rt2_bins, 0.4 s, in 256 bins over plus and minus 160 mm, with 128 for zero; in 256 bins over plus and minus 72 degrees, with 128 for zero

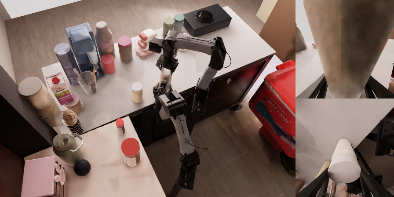R 235 -243 177, -2 -1 -100, -98 20 1, 66. L 236 -239 43, 4 -100 -3, -100 -4 2, 73. Camera 125 590 1209, 14 -51 -85, -96 -26 0

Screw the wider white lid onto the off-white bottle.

0 127 128 129 128 128 129 104 127 128 128 128 128 127 58
